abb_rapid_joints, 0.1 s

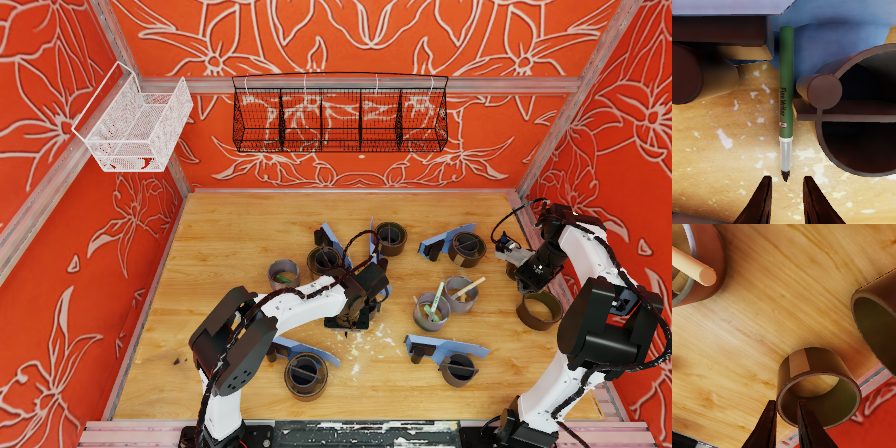R joints -17 105 87 -72 0 -54, 324 -405 103, 0 0 -100, 60 -80 0, 16. L joints -50 106 73 -48 -7 -45, 257 40 43, 20 -3 -98, -6 -100 2, 23. Camera -126 68 894, 64 0 -77, 0 -100 0
T_ROB_R: MoveAbsJ [-17.5,104.6,86.7,-71.8,0.2,-54.4], vmax, fine, tool0;
T_ROB_R: g_MoveTo 16.4;
T_ROB_L: MoveAbsJ [-49.6,106.4,72.7,-47.7,-7.4,-45.2], vmax, fine, tool0;
T_ROB_L: g_MoveTo 23.2;

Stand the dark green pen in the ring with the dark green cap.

T_ROB_R: g_MoveTo 15.3;
T_ROB_L: MoveAbsJ [-49.3,109.6,71.6,-44.3,-7.3,-44.9], vmax, fine, tool0;
T_ROB_L: g_MoveTo 23.0;
